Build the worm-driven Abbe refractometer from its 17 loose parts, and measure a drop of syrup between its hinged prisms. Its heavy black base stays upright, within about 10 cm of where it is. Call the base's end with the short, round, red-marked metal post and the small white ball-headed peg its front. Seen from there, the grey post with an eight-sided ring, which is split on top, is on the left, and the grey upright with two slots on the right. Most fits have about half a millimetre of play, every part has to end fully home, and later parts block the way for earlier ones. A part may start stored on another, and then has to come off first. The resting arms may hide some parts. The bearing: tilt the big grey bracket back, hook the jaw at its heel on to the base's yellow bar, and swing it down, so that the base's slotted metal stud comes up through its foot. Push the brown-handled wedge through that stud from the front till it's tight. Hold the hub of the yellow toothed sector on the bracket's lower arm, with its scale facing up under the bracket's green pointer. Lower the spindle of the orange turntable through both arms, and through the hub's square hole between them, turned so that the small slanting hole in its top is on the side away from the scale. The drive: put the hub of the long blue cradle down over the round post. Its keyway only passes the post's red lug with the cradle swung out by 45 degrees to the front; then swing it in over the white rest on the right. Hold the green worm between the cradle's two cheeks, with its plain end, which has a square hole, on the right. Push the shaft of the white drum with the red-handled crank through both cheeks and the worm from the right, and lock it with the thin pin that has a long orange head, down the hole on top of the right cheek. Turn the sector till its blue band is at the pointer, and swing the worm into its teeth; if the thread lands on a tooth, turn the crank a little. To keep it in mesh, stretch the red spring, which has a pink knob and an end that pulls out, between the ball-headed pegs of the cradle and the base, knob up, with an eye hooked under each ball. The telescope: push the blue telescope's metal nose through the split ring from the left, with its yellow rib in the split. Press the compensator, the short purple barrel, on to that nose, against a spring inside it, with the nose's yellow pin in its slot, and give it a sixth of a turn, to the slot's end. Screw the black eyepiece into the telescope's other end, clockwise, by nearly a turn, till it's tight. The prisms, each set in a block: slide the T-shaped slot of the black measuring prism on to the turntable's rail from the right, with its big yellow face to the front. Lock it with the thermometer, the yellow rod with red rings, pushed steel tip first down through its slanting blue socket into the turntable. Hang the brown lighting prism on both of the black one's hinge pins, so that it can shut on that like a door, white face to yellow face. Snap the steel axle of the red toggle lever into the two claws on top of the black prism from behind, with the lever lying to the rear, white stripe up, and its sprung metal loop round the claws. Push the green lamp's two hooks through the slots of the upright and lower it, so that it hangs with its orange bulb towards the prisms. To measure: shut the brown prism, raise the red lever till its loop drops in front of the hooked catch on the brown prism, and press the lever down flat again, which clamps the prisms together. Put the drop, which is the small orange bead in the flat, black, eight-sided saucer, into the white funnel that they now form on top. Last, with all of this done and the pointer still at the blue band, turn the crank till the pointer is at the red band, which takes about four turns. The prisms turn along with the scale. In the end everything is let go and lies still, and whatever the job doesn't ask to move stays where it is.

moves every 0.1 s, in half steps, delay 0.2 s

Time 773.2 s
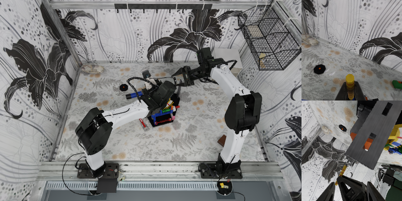C559 R528675386417555509523548415050 L495669385472525593591477533009

L502482499508496493491
L502482499509496495491
L502482499509496495491
L502482499507496496491
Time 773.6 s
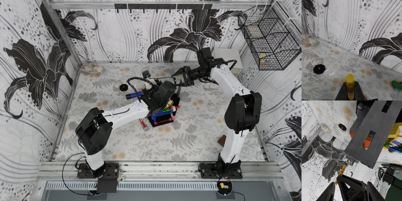C559 R528675385417555508523548415050 L495669385472525593591476534009

L502482499507496496491
L502482499507496496491
L502482499507496496491
L502482499507496496491
L502482499507496496491
L502484499506498494491
L503486501506498494491
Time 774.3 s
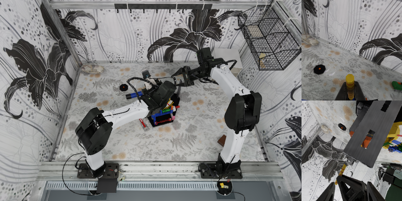C559 R528675385417555508523547415050 L495668385471524593591476534009

L503486501504500495491
L503488501
L503488501
L503488501
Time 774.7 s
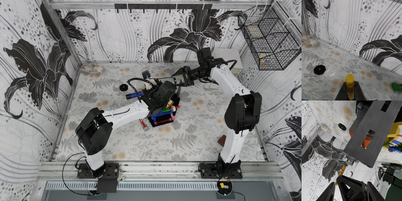C559 R528675385417555508523547415050 L495668385471523593590475534009

L503490501
L503488501
L503490501
L503490501
L503488501
L503490501
L503490501
L503490501
L503490501
L503490501
L503490501
L503490501
L501492502
L503492501
L500492500
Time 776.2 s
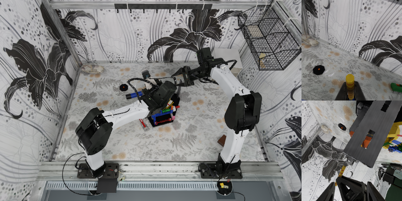C559 R528675385417555508523547415050 L496667385471522593590474534009

L500492500
L500494500
L500494500
L500494500
L500494500
L500494500
L500494500
L500494500
L500494500
L500494500
L500496500
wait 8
L500502500
L503506501
L503510501
L504516503
L504522503
L504526503
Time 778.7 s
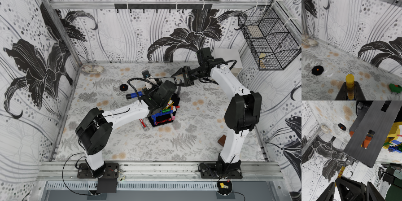C559 R528675385417555508523547415050 L496666385472522593590472534009

L504532503497498504491
L504540503
L504540503496498505491
L503536501496498505491
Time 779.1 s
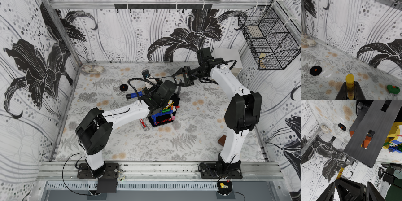C559 R528675385417555508523547415050 L496666385472521594590471533009

L500530500
L500528500
L500528500
L500528500
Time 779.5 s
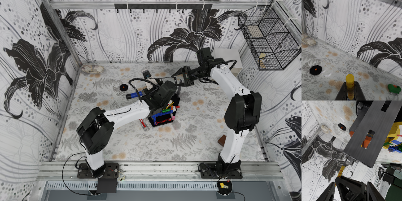C559 R528675385417555508523547415050 L497667385472521594590471534009

L500528500
L500530500
L499526498
L497518499
L496512497
L496512497
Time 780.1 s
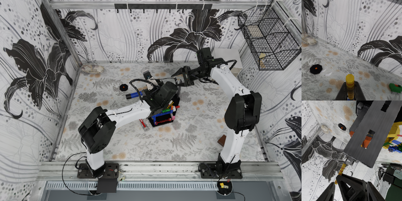C559 R528675385417555508523547415050 L497669386471522593590472534009

L496514497
L496512497
L496512497
L496512497
L496514497
L496514497
L497512499
L496512497
L496512497
L497512499
L497512499
L496512497
L497512499
L496512497
L497512499
L497514499
L496512497
L496514497
L497512499
L497514499
L497514499
L497512499
L497514499
L496512497
L496512497
L497514499
L497518499
L500524500
L500524500
L499522498
L497516499
L497512499
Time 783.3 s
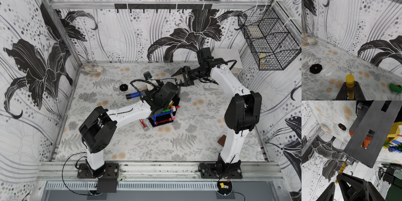C559 R528675385417555508523547415050 L497670386471522593590472534009

L497512499
L497512499
L496514497
L496512497
L497512499
L497508499
L497508499
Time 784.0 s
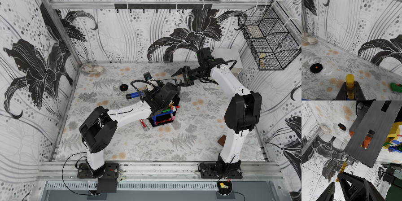C559 R528675385417555508523547415050 L497671386471522593590473535009

L497508499
L497508499
L497508499
L497508499
L497508499
L500506500
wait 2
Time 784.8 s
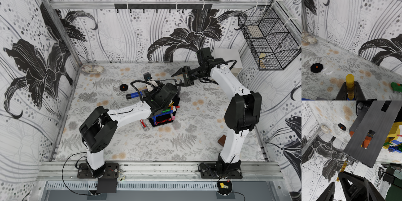C559 R528675385417555508523547415050 L497672385471522593590473535009

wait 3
L501504502
L503508501
L503508501
L500506500
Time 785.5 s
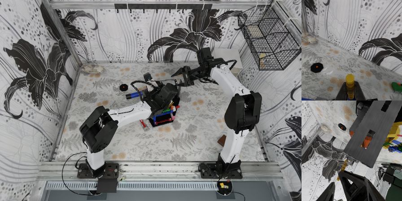C559 R528675385417555508523547415050 L497673386471522593590473535009

L500502500
hold
hold
hold
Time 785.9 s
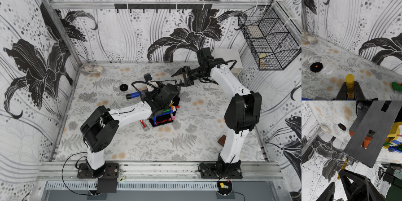C559 R528675385417555508523547415050 L497673386471522593590473535009

L500502500
L502504499
L502506499
L502508499
L500508500
L500508500
L500506500
L500504500
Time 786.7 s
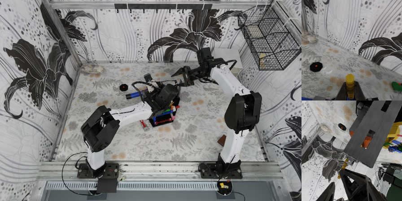C559 R528675385417555508523547415050 L497674386471522593590473535009

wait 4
L503508501
L504512503
L505516502
L505516502
L505514502
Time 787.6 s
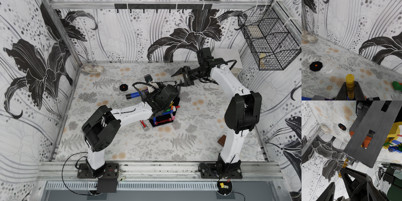C559 R528675385417555508523547415050 L498676386470522593590474535009

L504512503
L504508503
hold
hold
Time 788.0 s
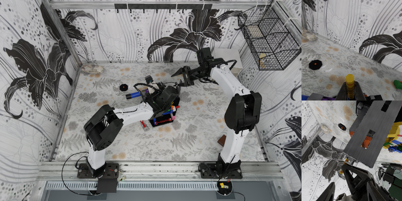C559 R528675385417555508523547415050 L498679386470522593590474535009

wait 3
L502502499
L503508501
L503512501
L504516503501498502491
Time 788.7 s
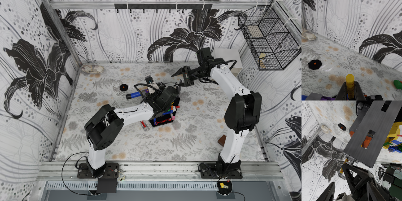C559 R528675385417555508523547415050 L499679386470522593590473535009

L504516503
L504514503
L503506501
L503506501
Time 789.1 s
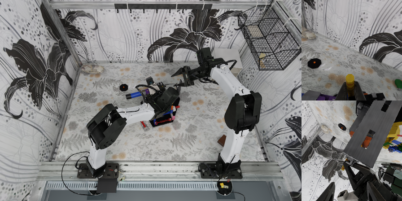C559 R528675385417555508523547415050 L499681387470521593590474535009

L501506502
L501506502
L501506502
L501506502
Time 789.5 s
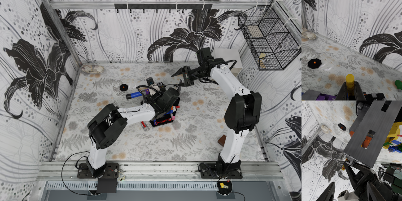C559 R528675385417555508523547415050 L499681387469521593590473536009

L501506502
L501506502
L501504502
L501504502
L503504501
L503504501
L503504501
L501504502
L503504501
L500502500
L500500500500500500491
hold
hold
L500500500500500500514
L500500500500500500511
L500500500500500500509
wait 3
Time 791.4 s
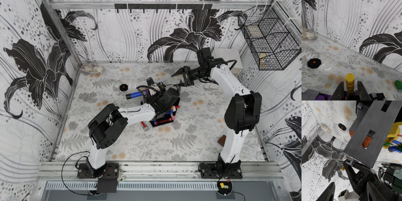C559 R528675385417555508523547415050 L499682387469521593589473536019

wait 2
L502494487
L507492476
L508490468
L504490475
L499484478
L494478481
L495474478
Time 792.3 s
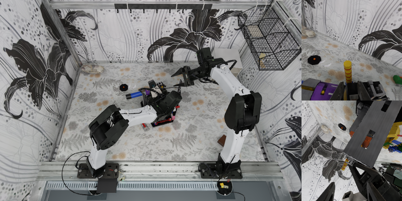C559 R528675385417555508523547415050 L502683383471522593590474535019

L498472476
L498470476
L497468479
L494464485505496497500
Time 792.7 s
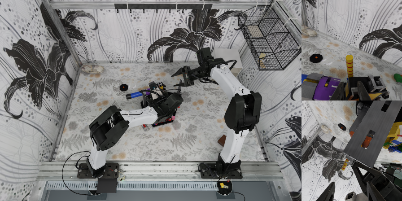C559 R528675385417555508523547415050 L503684381470523593590476535019

L494462489507496496500
L493460492507496496500
L494460494506498494500
L495460496506498494500
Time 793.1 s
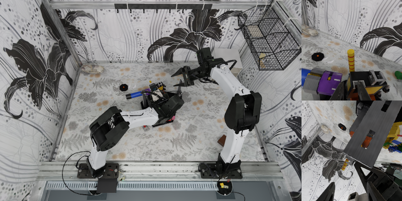C559 R528675385417555508523547415050 L502685379470523592590477536019

L495460496506498494500
L495462496506498494500
L495462496506498494500
L495462496506498494500
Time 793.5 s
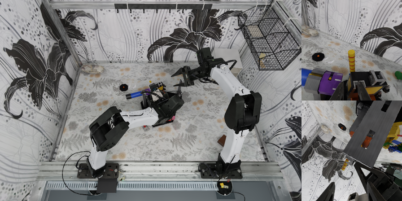C559 R528675385417555508523547415050 L502685379469523592590477536019

L496462497506498494500
L496462497506498494500
L496462497506498494500
L498462496506498494500
L496462497508498493500
L498464496506498494500
L499470498507498496500
L499472498507498496500
L499472498507498496500
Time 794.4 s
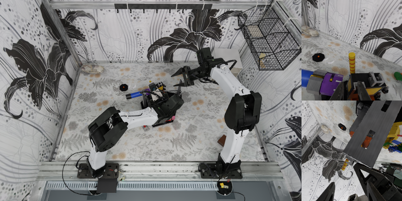C559 R528675385417555508523547415050 L502683379469523592590476536019

L499474498505498497500
L499474498505498497500
L499474498505498497500
L499474498505498497500
L499474498505498497500
L499474498505498497500
L501476497504500495500
L502480499
L502488499
L503496501
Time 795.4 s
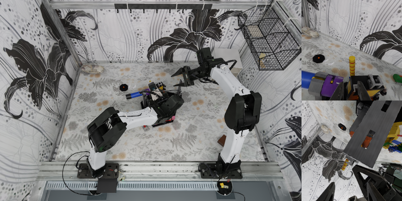C559 R528675385417555508523547415050 L502680378469521593590474536019

hold
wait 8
R527490495501500497500
R555478488500502496500
R554476486
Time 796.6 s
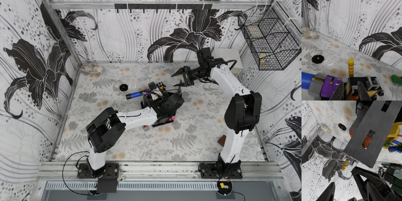C559 R528675385417555508523547415050 L502680378469521593589473536019

R568484474500502488500
R570492457500502479500
R579496444501500472500
R582502433501500468500
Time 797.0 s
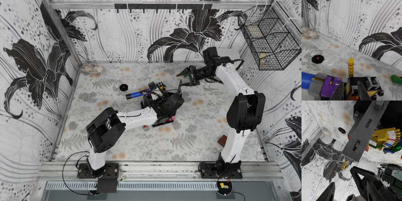C559 R537675385420559509523545414050 L502680378469521593589473536019

R585514426499498464500
R587528425495498462500
R562524441495498471500
R559524441495496471507
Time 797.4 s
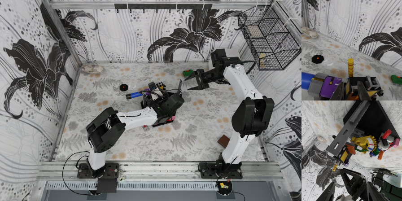C559 R549676377429570510530543415050 L502680378469521593589473536019

R563524436494494469507
R574526426493494465500
R561514440495496473500
R560514435494494472506
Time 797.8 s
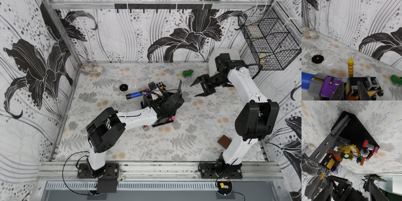C559 R557681371440579508537537415056 L502680378469521593589473536019

R562518430491492471506
R571524418489490467500
R557516433489492476500
R555514429488490474505
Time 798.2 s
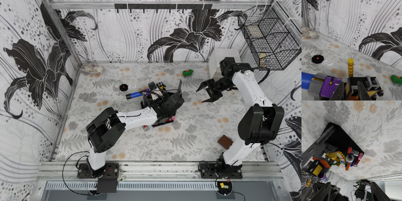C559 R565684364450587505543530415061 L502680378469521593589473536019

R559518425488490474505
R568522411484488470500
R554512427488492477500
R553512426486488478506
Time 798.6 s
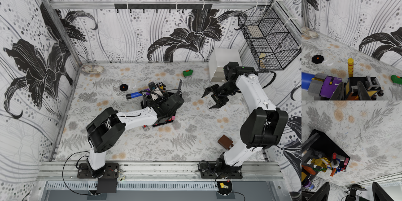C559 R573688356460592500549522416066 L502680378469521593589473536019

R555518420483486477506
R563522407479486475500
R551514422484490479500
R549514423485488481505
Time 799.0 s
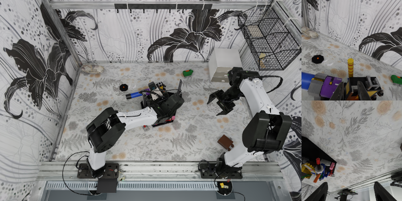C559 R581691348469595494555512417071 L502680378469521593589473536019

R552520419483486482505
R556526410481484481500
R558534409481486481500
R555540413482484483500
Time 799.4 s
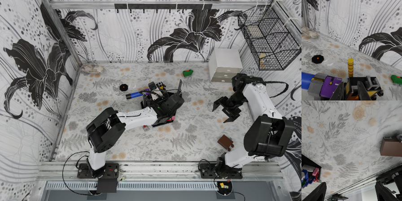C559 R588695340477597487560503420075 L502680378469521593589473536019

R544532430486486487500
R541538441490488490500
R536540449493490492500
R528534455494492494500
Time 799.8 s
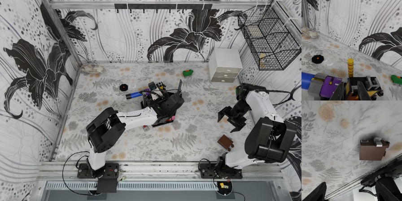C559 R595702330483596479564494423075 L502680378469521593589473536019

R523530463496494493500
R518528470499494494500
R516528466497496495500
R514522467
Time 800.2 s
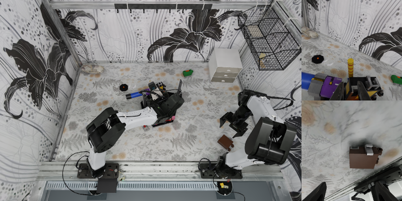C559 R598708326485596477565492425075 L502680378469521593589473536019

R512518471
R508514473
R506510474
R506510474
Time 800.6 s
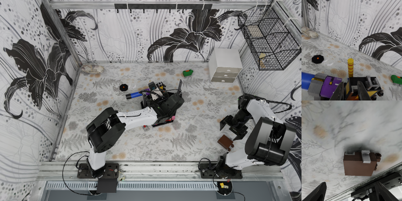C559 R600712324486596477566492425075 L502680378469521593589473536019

R505510472
R505510472
R504504475
R504500477
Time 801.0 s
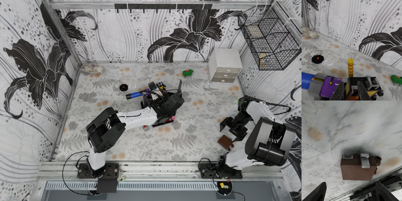C559 R600714323486596478566492425075 L502680378469521593589473536019

R504498477
R503498476
R500496475495500498500
R500496475495500498500
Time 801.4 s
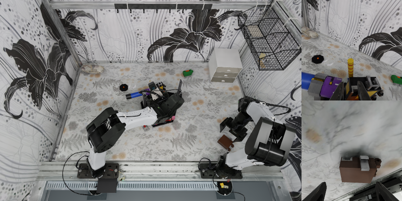C559 R601715323487597478566493425075 L502680378469521593589473536019

R500496475495500498500
R500496475495500498500
R500496475493500499500
R500496475493500499500
R500496475493500499500
R500496475493500499500
R500496475493500499500
R499496478495500498500
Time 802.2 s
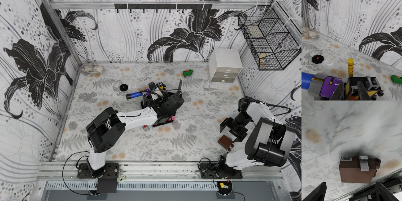C559 R601715323487597479566493425075 L502680378469521593589473536019

R497496481495500498500
R497496486
R497498490
R497498490
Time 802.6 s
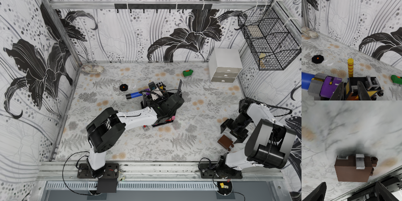C559 R601715321488597478566491425075 L502680378469521593589473536019

R498500492
R498500492
R496500493
R496498493
R496498493
R498500492
R498498492
R498500492
R496500493
R496498493
R496498493
R498498492
R498500492
R496500493
R496500493
R496498493
R498498492
R498500492
R496500493
R496498493
R496498493
R498498492
R498500492
R496498493
R496500493
R496500493
R498498492
R496498493
R496500493
R496498493
R498498492
R498498492
R496500493
R496498493
R496500493
R498500492
R498500492
R496498493
R496498493
R496498493
R498498492
R498498492
R496498493
R496498493
R496498493
R498498492
R496498493
R496498493
R496498493
R498500492
R498498492
R496498493
R497500495
R497500495
R499500494
R497500495
R497500495
R497500495
R499500494
R500498496
R498498496
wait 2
R497512495498502501500
